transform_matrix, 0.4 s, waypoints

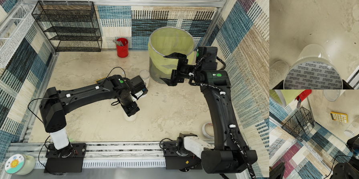R 293 -189 332, 56 68 -47, -73 14 -67, 94. L 198 -26 126, 8 -13 -99, -86 -50 0, 86. Camera -129 -45 842, 52 -1 -85, -1 -100 1
right matrix: 0.385 -0.732 0.562 0.293 -0.721 0.142 0.679 -0.189 -0.577 -0.666 -0.473 0.332; gripper: 0.094
left matrix: 0.498 -0.863 0.083 0.198 -0.853 -0.505 -0.134 -0.026 0.157 -0.004 -0.988 0.126; gripper: 0.086

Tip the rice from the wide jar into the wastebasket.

left matrix: 0.498 -0.863 0.080 0.198 -0.853 -0.504 -0.132 -0.026 0.154 -0.003 -0.988 0.125; gripper: 0.094
